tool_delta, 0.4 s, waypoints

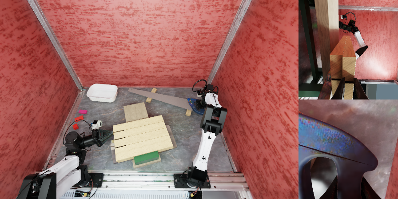R 419 855 632, 12 94 31, 98 -16 9, 28. L -214 700 331, 93 0 36, -2 -100 4, 12. Camera 885, 0 77 64, 100 0 0

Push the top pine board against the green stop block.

R500500500500500500472 L497503501499497502501
